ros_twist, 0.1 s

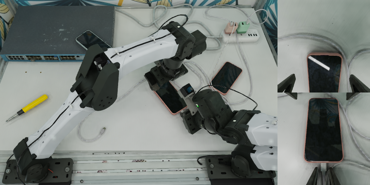R 183 -164 18, 55 33 -77, 52 -85 1, 19. L 297 -91 49, 15 11 -98, 54 -84 -2, 93. Camera -141 2 714, 51 -1 -86, -2 -100 -1

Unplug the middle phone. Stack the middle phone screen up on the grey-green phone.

right_twist: {linear: {x: 0.000, y: 0.000, z: 0.000}, angular: {x: 0.00, y: 0.00, z: 0.00}}
right_gripper: {position: 0.019}
left_twist: {linear: {x: 0.000, y: 0.000, z: 0.000}, angular: {x: 0.00, y: 0.00, z: 0.00}}
left_gripper: {position: 0.093}
